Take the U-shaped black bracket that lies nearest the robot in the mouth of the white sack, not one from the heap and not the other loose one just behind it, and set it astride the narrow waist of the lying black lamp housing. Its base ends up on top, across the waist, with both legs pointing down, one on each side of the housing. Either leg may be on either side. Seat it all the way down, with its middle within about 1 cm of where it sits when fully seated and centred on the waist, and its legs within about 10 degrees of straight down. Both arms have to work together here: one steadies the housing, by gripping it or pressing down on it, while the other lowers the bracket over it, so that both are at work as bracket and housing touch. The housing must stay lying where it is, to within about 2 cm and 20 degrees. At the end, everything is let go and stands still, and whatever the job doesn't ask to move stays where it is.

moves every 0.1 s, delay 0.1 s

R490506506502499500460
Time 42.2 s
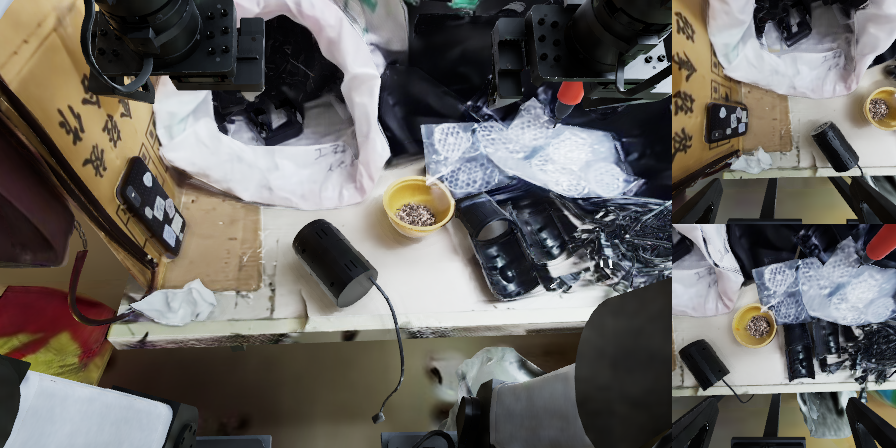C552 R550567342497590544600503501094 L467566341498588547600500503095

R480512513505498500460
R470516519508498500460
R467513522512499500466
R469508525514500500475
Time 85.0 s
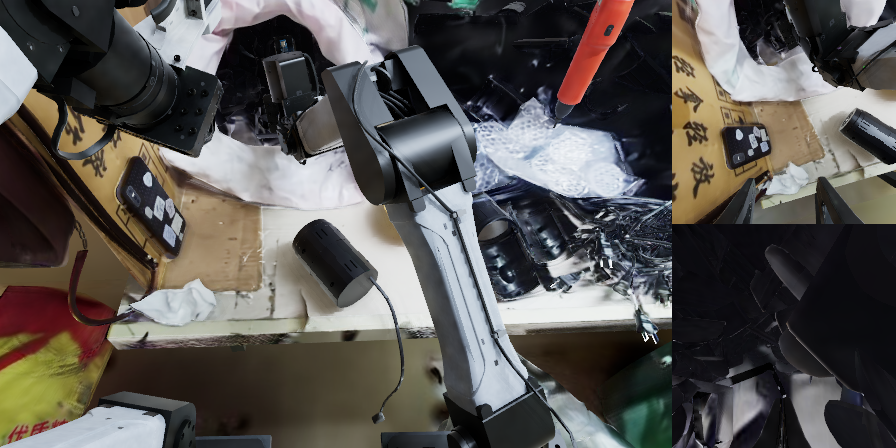C552 R481624424490537592599492514003 L462573338500581559594520472046

R503489498511503503497
R503483499513503504497
R503481499514504504497
R502482498514504503497
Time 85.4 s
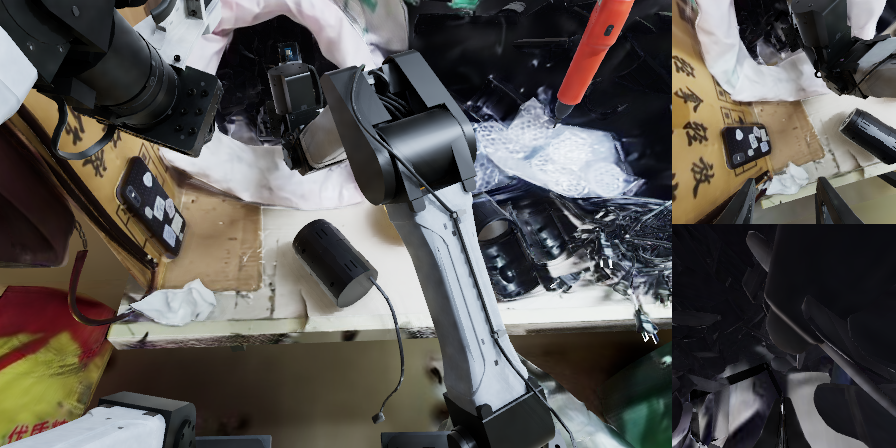C552 R483623423491529595599494511003 L462573338500581559594520472046

R501484499512503502497
R500485498511503502497
R500487497510503501497
R501490496509504500497
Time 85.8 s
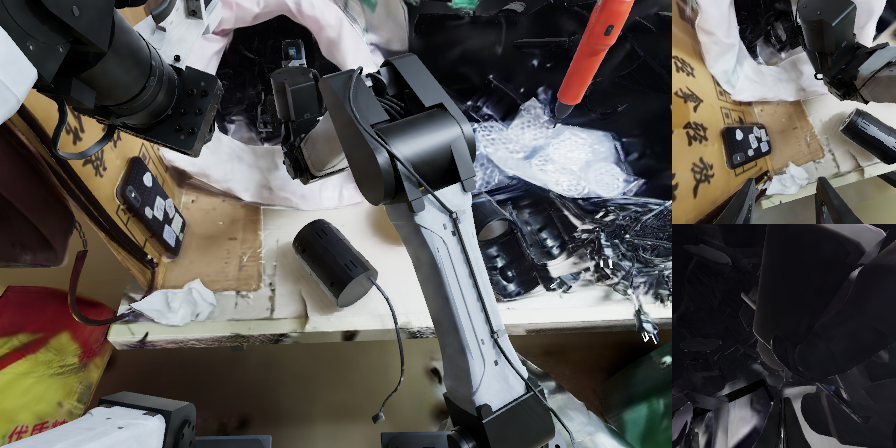C552 R484618423493518598600497508003 L462573338500581559594520472046

R501492496509504499497
R501492495509504499497
R501498496506503499497
R501500495505503499497
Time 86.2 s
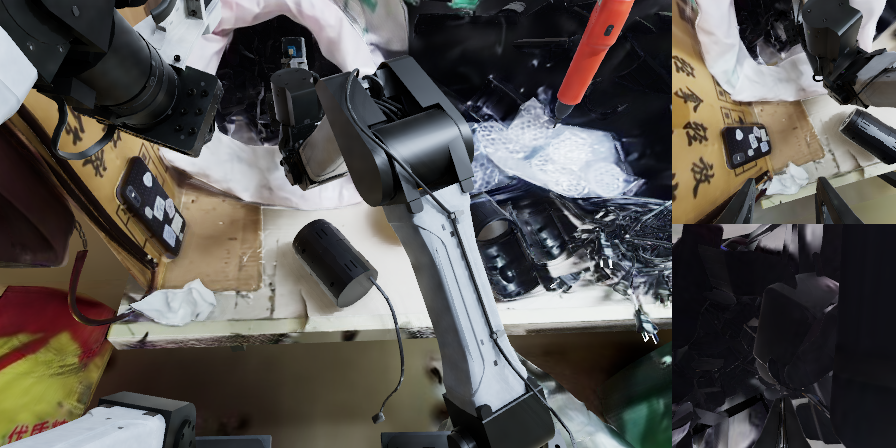C552 R484613422496509600600497504003 L462573338500581559594520472046

R501501495504503498497
R501502494504503498497
R501501494504503498497
R501500494504503498497
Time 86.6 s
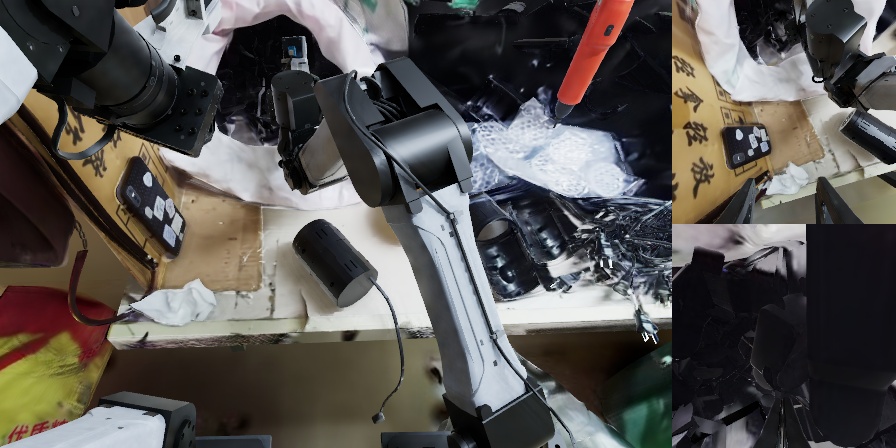C552 R485611421498504600600497502003 L462573338500581559594520472046

R500502495503503498497
R500502494502502498497
R500501493501502498497
R500501493501502498497
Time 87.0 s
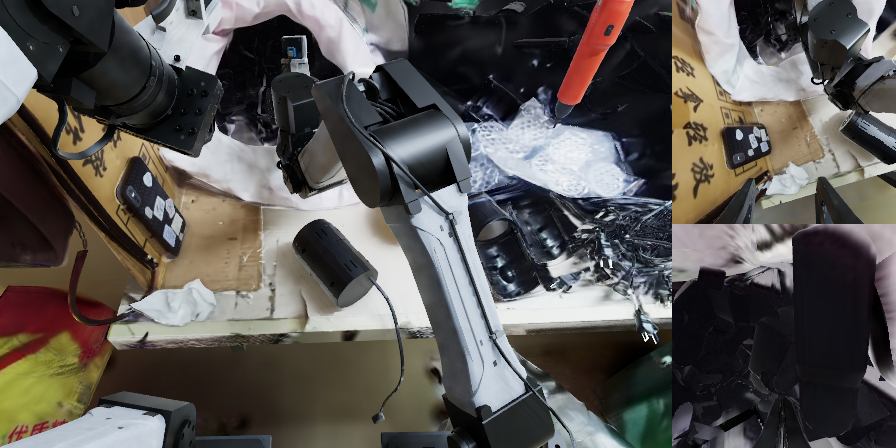C552 R486610420500501600600496500003 L462573338500581559594520472046

R500496493502502498497
R500491493503501499497
R500492494
R500489493
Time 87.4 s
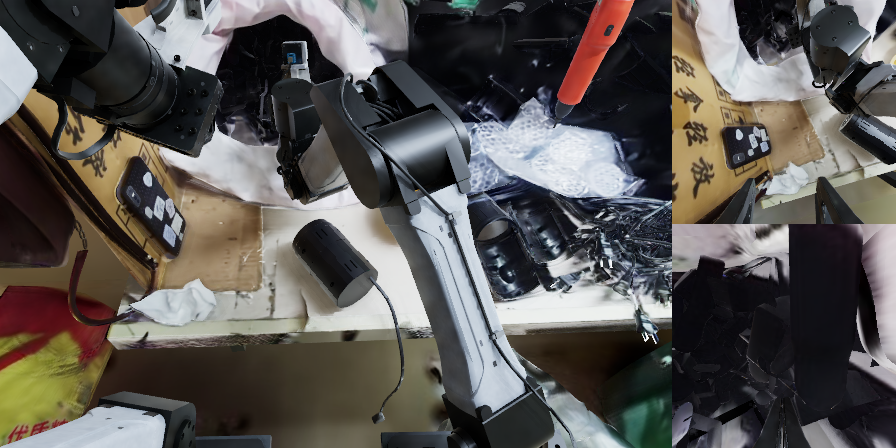C552 R487611419501501600600495499003 L462573338500581559594520472046

R500488493
R500487492
R499487492
R499489492
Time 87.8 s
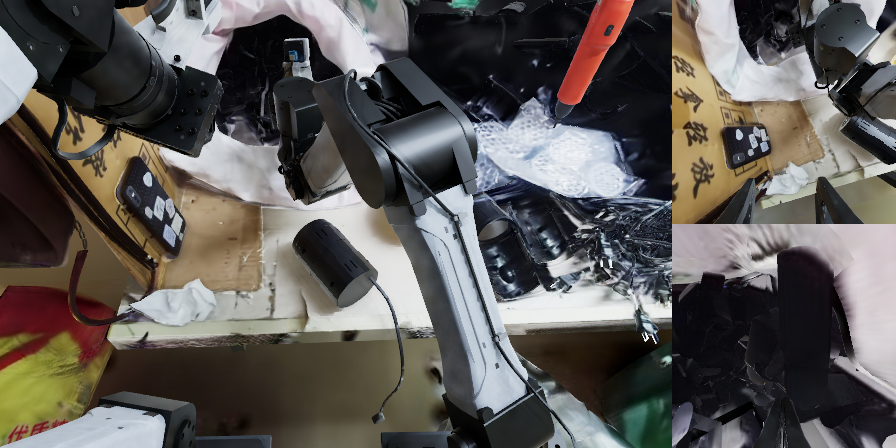C552 R487608417501500600600496499003 L462573338500581559594520472046

R498492493
R498493493500500500497
R499494492499500501497
R499493491
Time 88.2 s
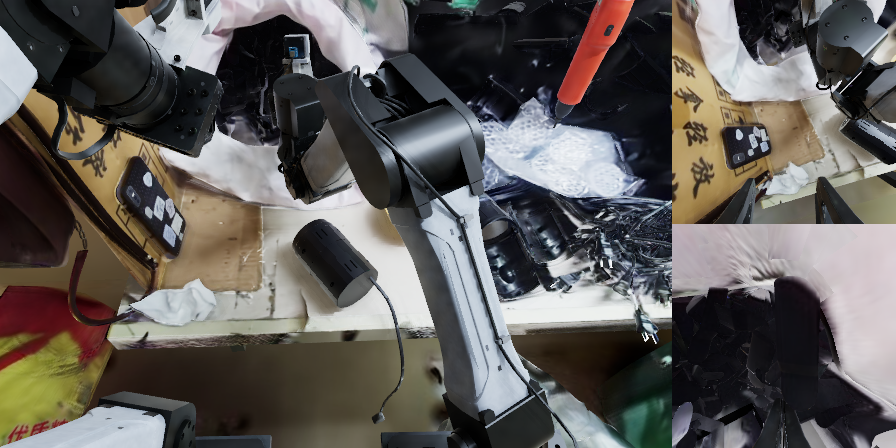C552 R488606416501499600600496499003 L462573338500581559594520472046

R499492491498499502497
R499495491497499502497
R498499494497499501497
R497501493496498501497
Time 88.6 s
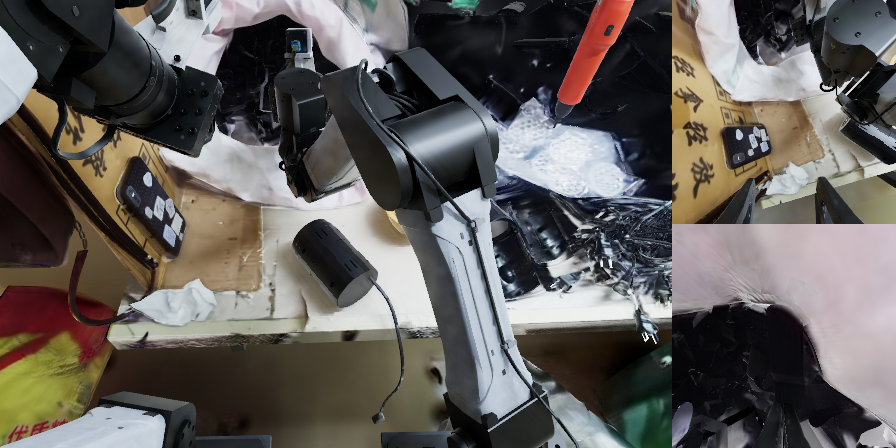C552 R488602413501499600600498499003 L462573338500581559594520472046

R497503493495498501497
R497503491494497501497
R496500491494497501497
R495500490494497501497
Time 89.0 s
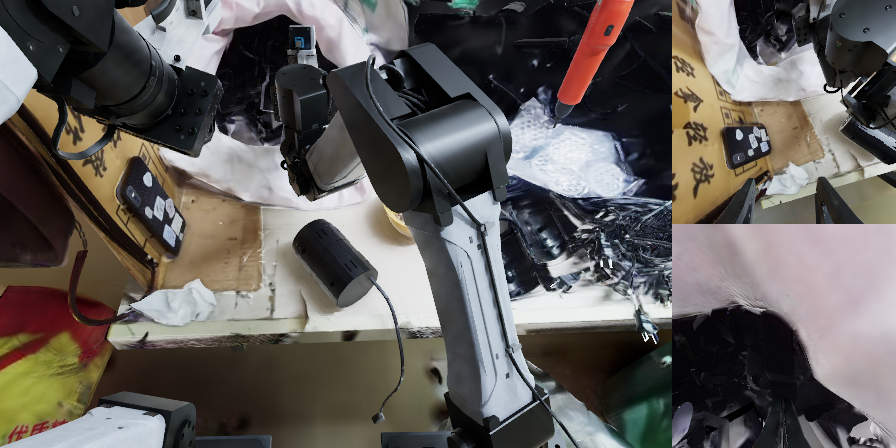C552 R489600411501502600600500499003 L462573338500581559594520472046

R494503492494497501497
R494505492494496501497
R494507491492496500497
R494507490492496500497
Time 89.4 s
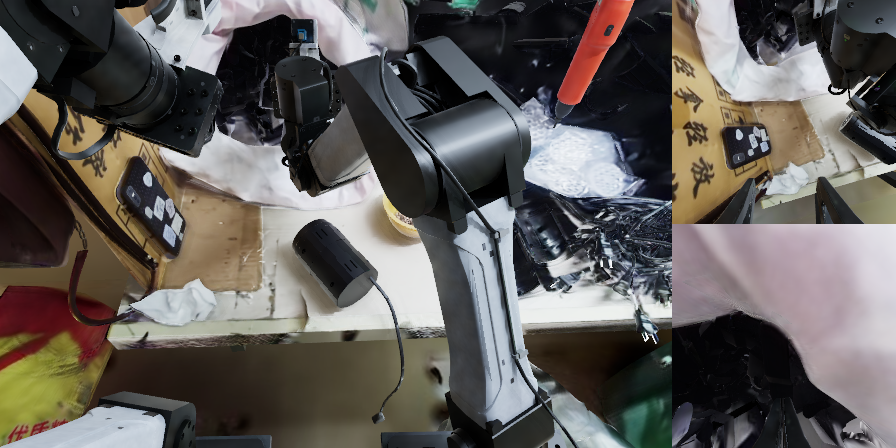C552 R490599409500505600600501500003 L462573338500581559594520472046

R494504489492496501497
R494504489492496501497
R494507491492496500497
R494508491492496500497
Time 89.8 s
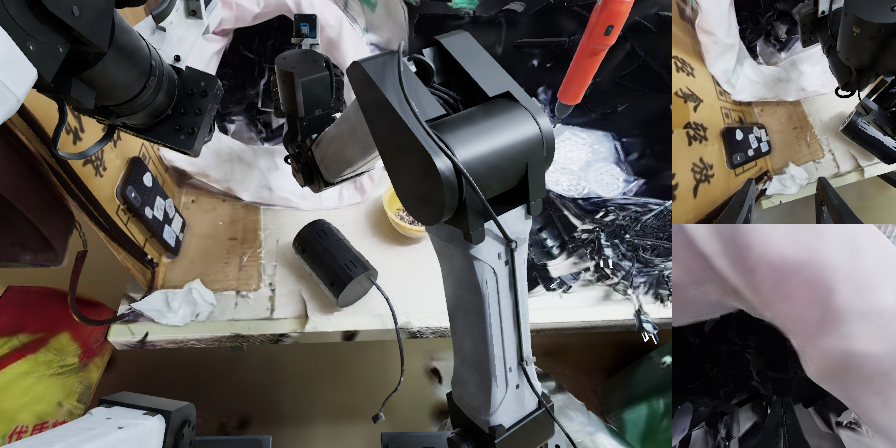C552 R490597407498510600600503502003 L462573338500581559594520472046

R494509491491496500497
R495509489491496500497
R495506488491496501497
R495506488491496501497
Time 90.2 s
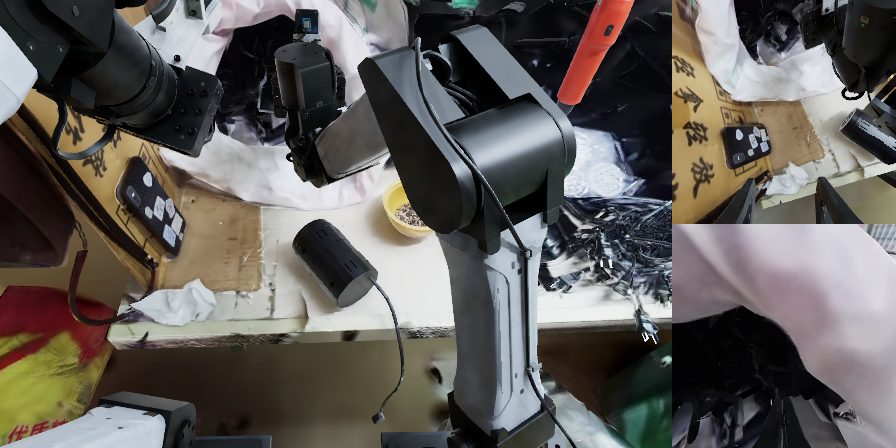C552 R490597405496515599600504504003 L462573338500581559594520472046

R494508491492496500497
R494510494494497499497
R494512495495497499497
R494512496496498499497
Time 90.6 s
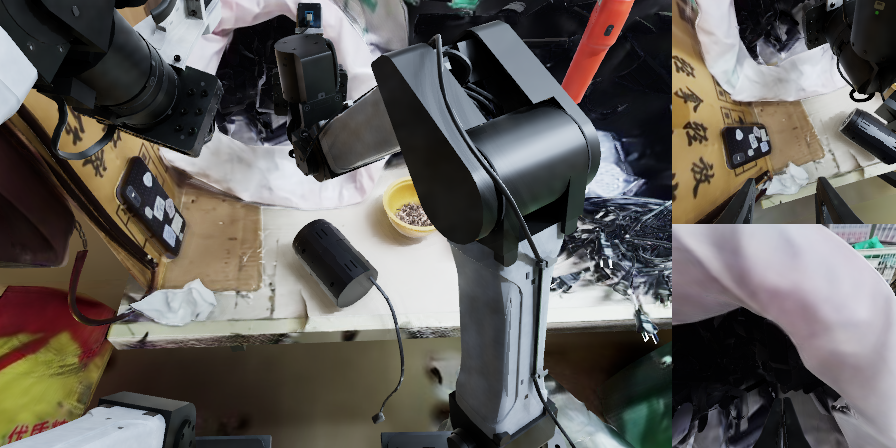C552 R490596404494518598600505505003 L462573338500581559594520472046

R494510496496498499497
R494509497497498499497
R496508497497498499497
R498505498
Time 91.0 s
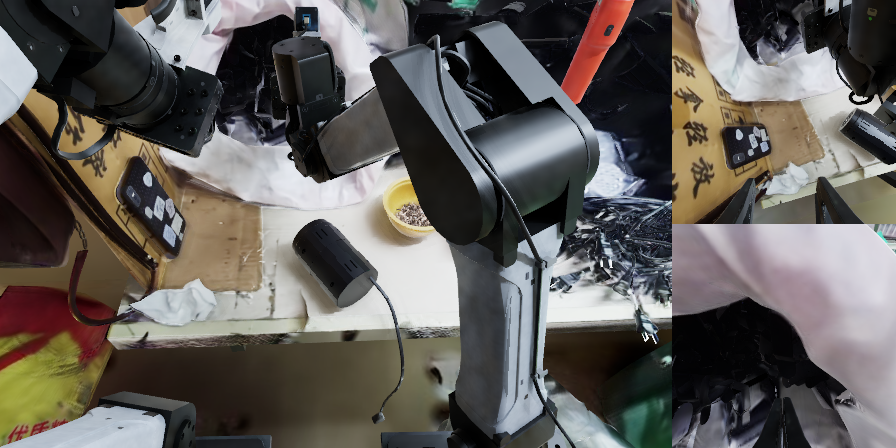C552 R488598403493520598600505506003 L462573338500581559594520472046

R499504499
hold
hold
hold
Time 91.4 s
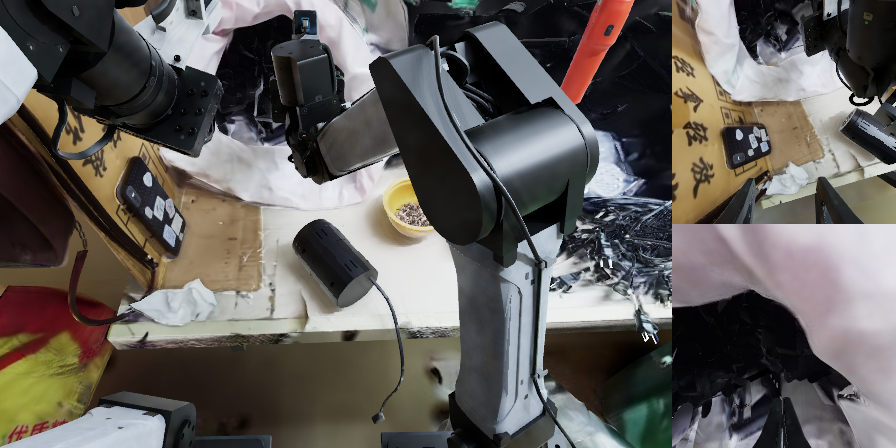C552 R488599402492522597600504507003 L462573338500581559594520472046

R501499491494499500497
R502498482487497499497
R503496473481495499497 L499503499503506503500
R503495469478495499497 L498507498506511506500
R503503469474494497497 L498509497509517509500
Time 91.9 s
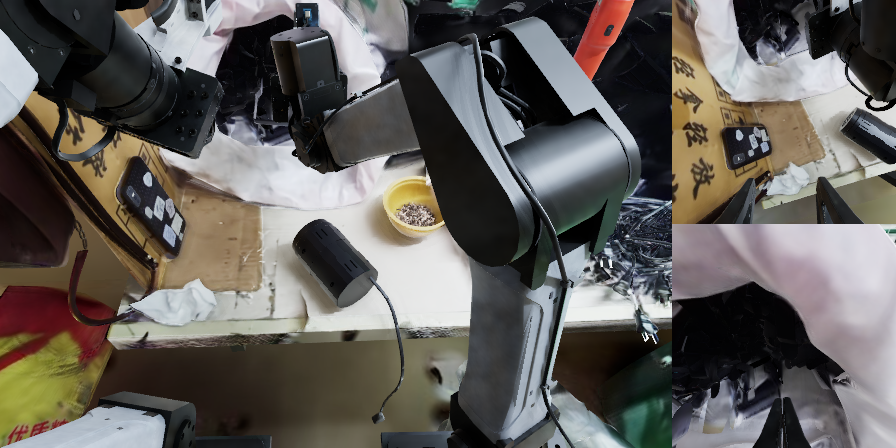C552 R489596396489534593599506510003 L461575338500580560593523470046

R501511470472494495497 L499507499512520511500
R501513472471493494497 L502504502514523511500
R502514472471493494497 L504504504514525512500
R503513473471493494497 L505503506514525512500
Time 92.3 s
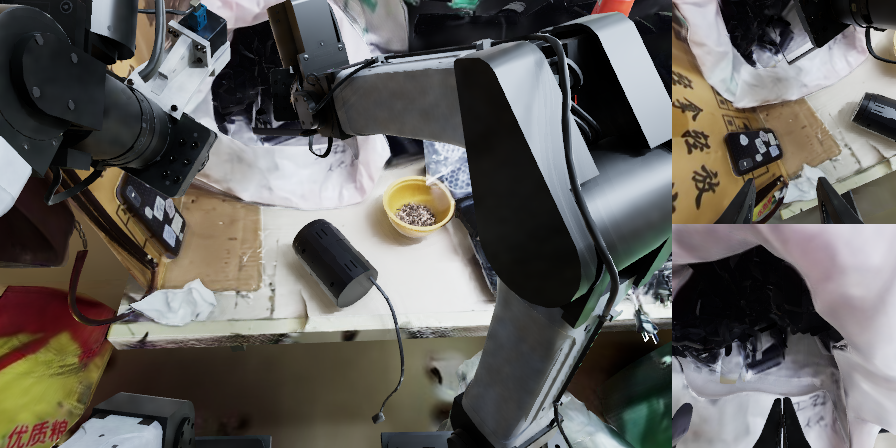C552 R488597388484557580599505516003 L460579335503574567583536457046

R505512474472493493497 L507503507515526512500
R505513474472493493497 L509504507515526511500
R506518475471493492497 L511504507515527511500
R507526476470493490497 L514504508515527512500
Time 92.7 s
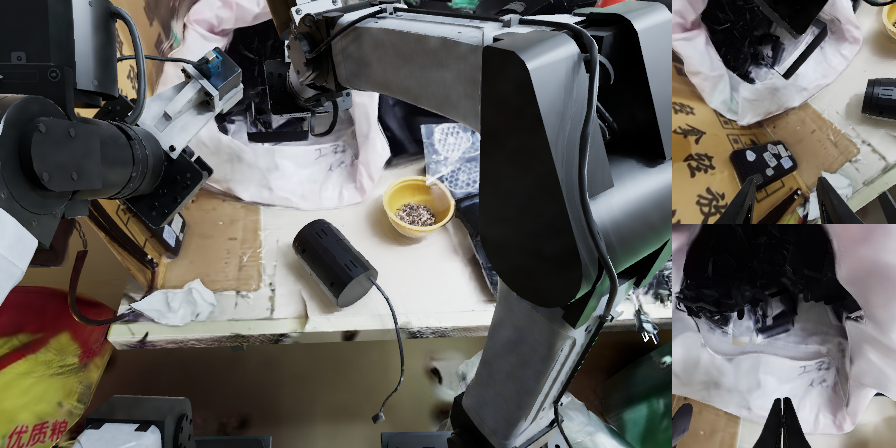C552 R487595382481574565598506521003 L460584335510568573567549445046

R507531475469492489497 L517504509515527512500
R508532474468492489497 L520505509516527512500
R508529473469491489497 L520505510516526511500
R508525475471492490497 L520504510515524510500
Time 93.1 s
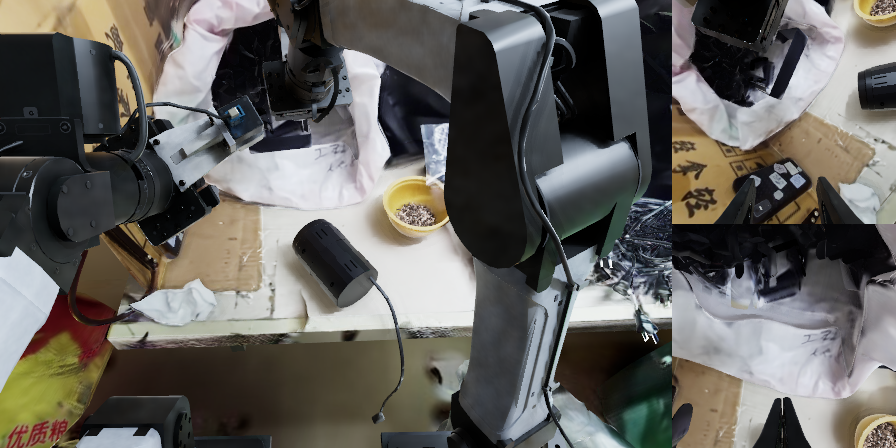C552 R487600377484589542596505526003 L464589336520562576546562437046

R508523476474492491497 L519501510514521509500
R508521478477493492497 L517498509513519507500
R509518481482495494497 L515497507511515505500
R508516484484496494497 L513497506509513504500
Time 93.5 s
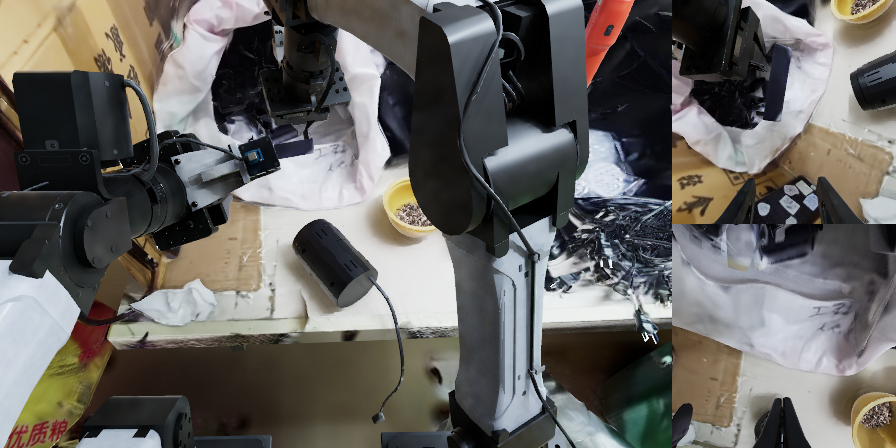C552 R487604373487596524595505531003 L467591339528557578530572437046

R507514486485496495497 L514498505508512504500
R506514489485496495497 L513500504507512503500
R506515489485496495497 L514501504507512503500
R507514489486496495497 L513500503506511502500
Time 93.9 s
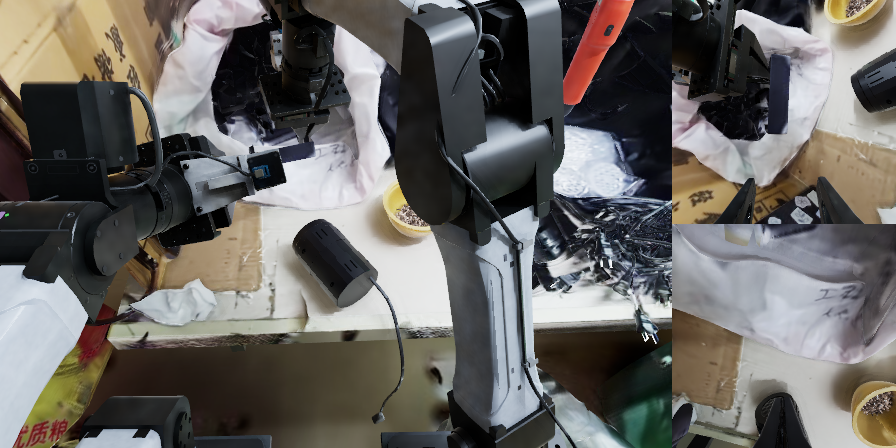C552 R487605370489598515594506533003 L469592340531553579522576439046

R507513490489497496497 L511498502505509501500
R507511492492498497497 L510497501504507500500
R507509494493498497497 L508498500502505499500
R506509496494498498497 L507499500501505499500
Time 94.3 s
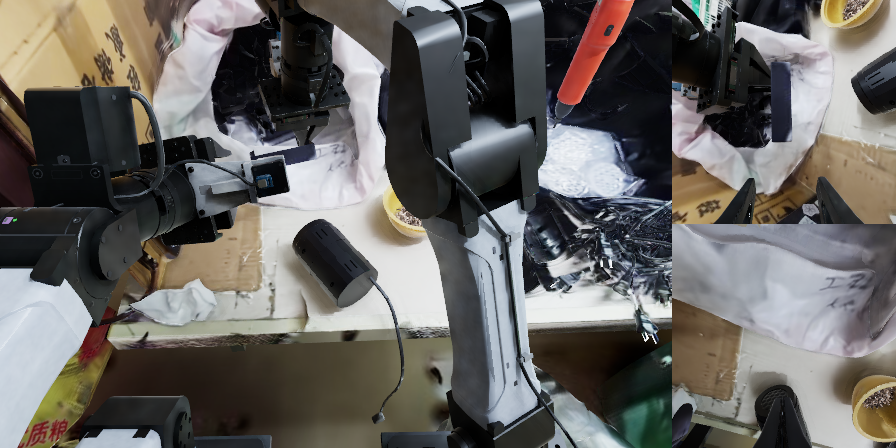C552 R488606369490599510594506534003 L470592340533551579518579441046

R506509496494499498497 L507499500501504499500
R505508497495499498497 L507499500501504499500
R503506498497499499497 L506499500501503499500
R501502499 L504500500
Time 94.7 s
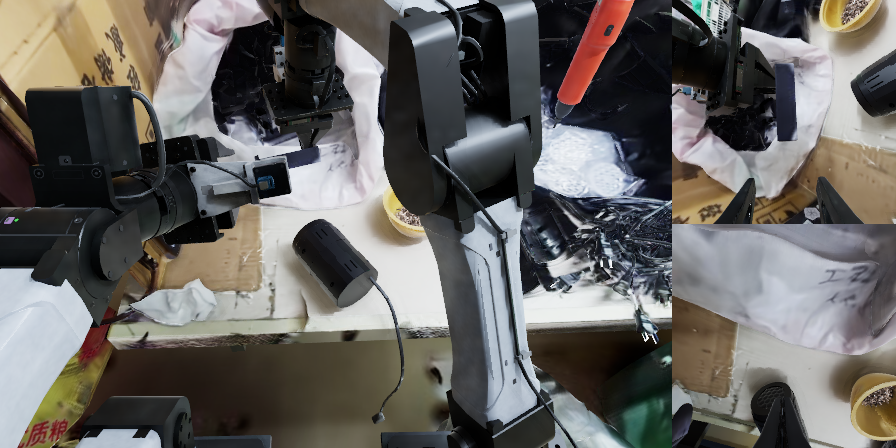C552 R489608368492600506594506535003 L471591340535550579517579442046

L502501500
hold
hold
hold
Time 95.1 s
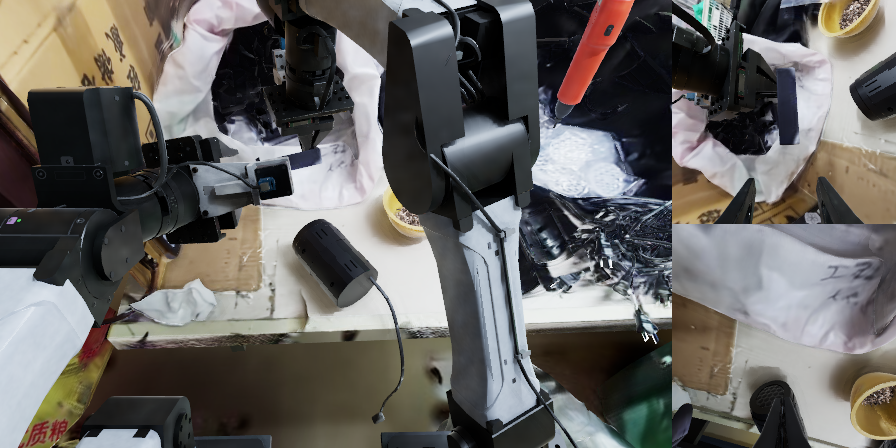C552 R489608368492600505593506535003 L472591340537550578516579442046

hold
L504506506500499499500
L508511512500498498500
L506511512500497498500
L502507516501494498500
L499502517503493499500
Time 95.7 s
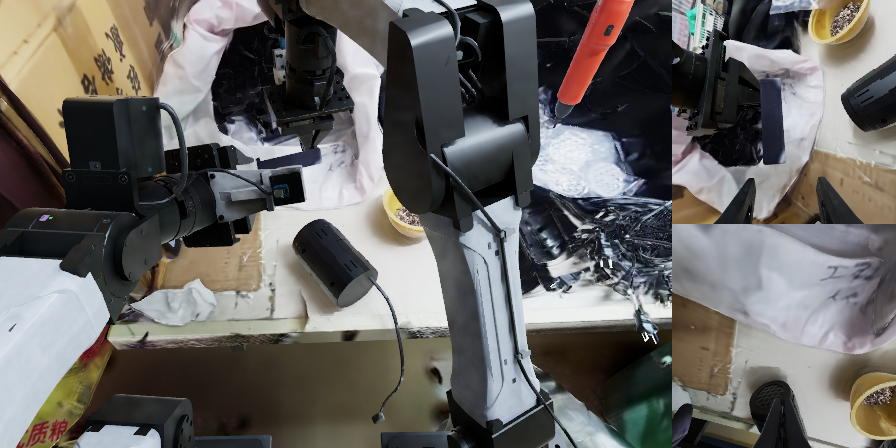C552 R489608368492600505593506535003 L475597343539552576516577439046

L500501517503494499500
L498501515502494499500
L497500513502495499500
L497499512502495499500
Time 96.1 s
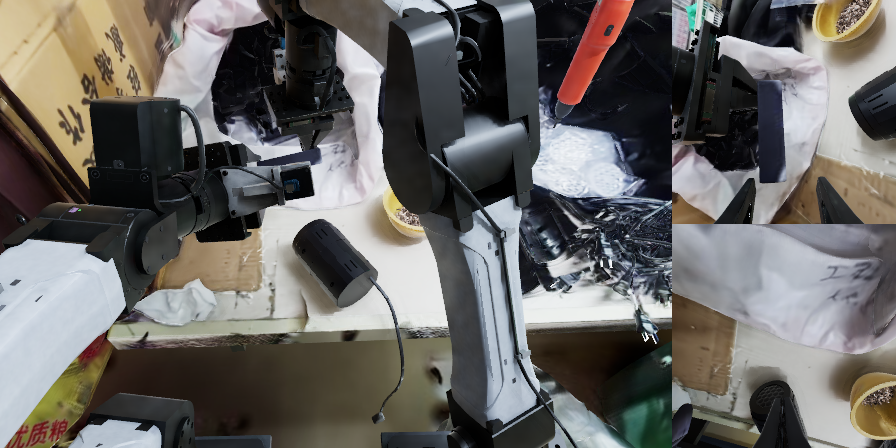C552 R489608368492600505593506535003 L477598346538551577517578440046

L498500511502496499500
L498501511501496500500
L498502510501496500500
L498500509501496500500
